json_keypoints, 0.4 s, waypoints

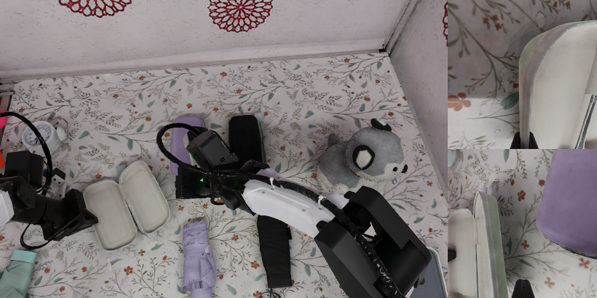R 349 41 83, 31 61 -73, 18 -79 -58, 0. L 294 243 47, 8 -44 -90, 35 -83 44, 5. Camera 21 -40 833, 48 -3 -88, -8 -100 -1
{"right": {"points": [312.2, -31.7, 171.0, 347.2, 49.1, 89.0, 350.8, 33.3, 77.3]}, "left": {"points": [283.4, 295.5, 154.0, 297.9, 232.5, 52.1, 289.1, 253.4, 41.0]}}

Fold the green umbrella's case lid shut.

{"right": {"points": [315.5, -36.2, 146.6, 349.4, 51.2, 71.0, 352.6, 36.4, 58.0]}, "left": {"points": [302.1, 302.4, 155.4, 317.8, 232.2, 58.8, 313.6, 248.6, 48.2]}}
